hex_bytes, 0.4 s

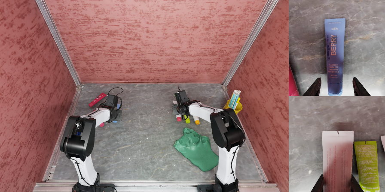R 232 856 585, 0 86 52, 100 0 0, 36. L -184 854 533, -1 89 46, 100 0 3, 50. Camera 898, 0 77 64, 100 -1 0

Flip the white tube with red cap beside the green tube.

7A58048677F67C17EFFFF7E080E8A6800802800777
